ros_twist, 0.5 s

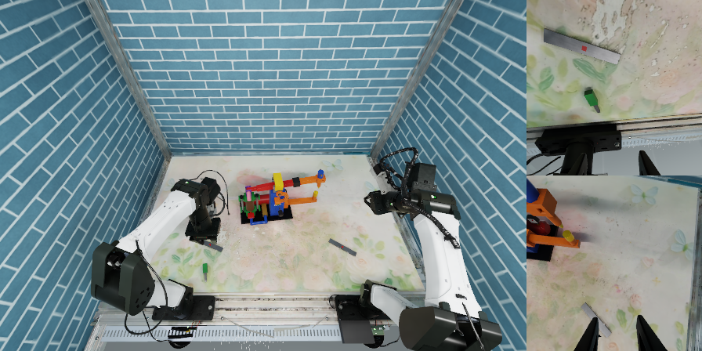R 275 -322 259, 60 14 -79, 23 -97 0, 30. L 178 225 150, -17 -5 -98, -1 -100 5, 41. Camera -123 35 861, 64 0 -77, 0 -100 -1

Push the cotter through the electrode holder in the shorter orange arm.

right_twist: {linear: {x: 0.000, y: 0.000, z: 0.000}, angular: {x: 0.00, y: 0.00, z: 0.00}}
right_gripper: {position: 0.030}
left_twist: {linear: {x: 0.008, y: 0.045, z: -0.075}, angular: {x: 0.06, y: 0.16, z: 0.21}}
left_gripper: {position: 0.040}
